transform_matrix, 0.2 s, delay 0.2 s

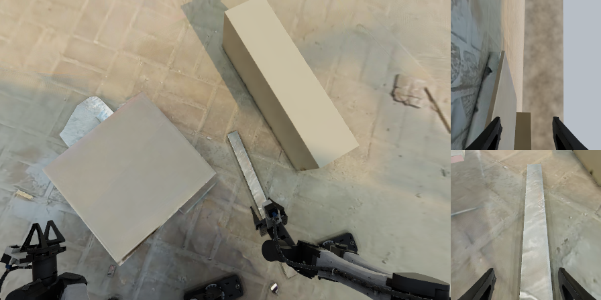R 236 -34 47, 82 11 -56, 11 -99 -3, 69. L 402 622 145, 99 -16 -1, 2 3 100, 54. Camera 348 99 890, 14 -9 -99, -32 -95 4
right matrix: 0.556 0.112 0.824 0.236 0.037 -0.993 0.110 -0.034 0.830 -0.030 -0.556 0.047; gripper: 0.069
left matrix: 0.157 0.017 0.987 0.402 0.987 0.026 -0.158 0.622 -0.028 1.000 -0.013 0.145; gripper: 0.054

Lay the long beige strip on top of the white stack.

right matrix: 0.545 0.065 0.836 0.234 0.052 -0.998 0.044 -0.051 0.837 0.019 -0.547 0.046; gripper: 0.070
left gripper: 0.055
